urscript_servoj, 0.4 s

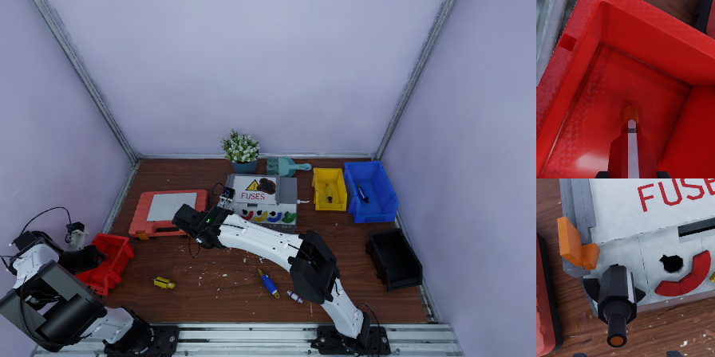R joints 64 122 112 -61 41 74, 306 73 166, 70 -7 -71, -25 -96 -15, 44. L joints 54 81 51 -47 22 34, 210 490 85, 43 -4 -90, 27 -95 17, 26. Camera -117 -69 877, 64 1 -77, 0 -100 -1
servoj([1.1231, 2.1287, 1.9562, -1.0563, 0.7227, 1.2974]) # right
rq_move(131) # right
servoj([0.9493, 1.4116, 0.8922, -0.8222, 0.3788, 0.5990]) # left
rq_move(183) # left

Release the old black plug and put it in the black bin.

servoj([1.1239, 2.1281, 1.9629, -1.0543, 0.7200, 1.2996]) # right
rq_move(130) # right
servoj([0.9478, 1.4275, 0.8701, -0.7753, 0.4266, 0.5984]) # left
rq_move(216) # left
